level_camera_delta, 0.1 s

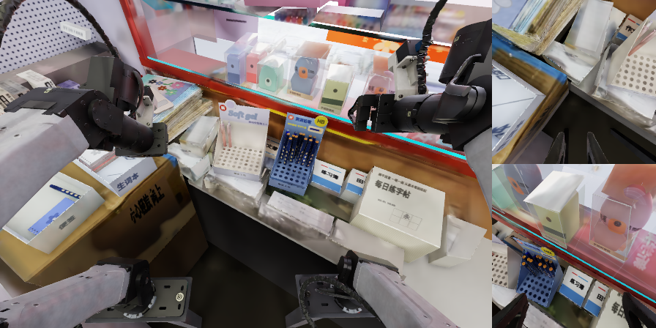R 270 258 365, -1 58 82, 100 0 2, 93. L -206 354 360, 3 82 58, 100 -5 2, 23. Camera 454, 1 76 65, 100 -1 0

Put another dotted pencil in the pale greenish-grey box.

R500500500500500500501 L579485515528518500501
